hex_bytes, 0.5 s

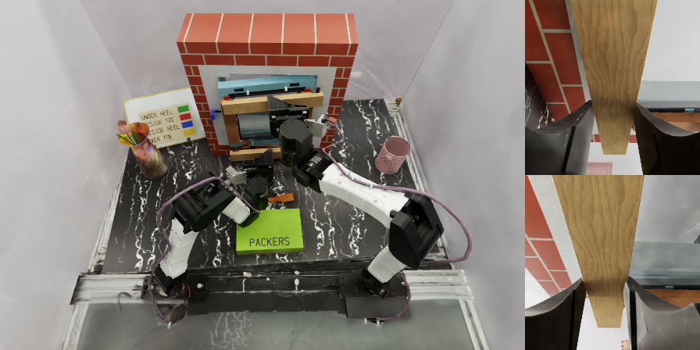R 12 600 592, -3 2 100, 6 100 -2, 39. L -12 844 593, -5 2 100, -1 -100 2, 39. Camera 964, -3 85 52, 100 4 0

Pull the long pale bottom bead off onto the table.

7FF7FE7F9800800800FFF8047FD8027EB7FA806FFF
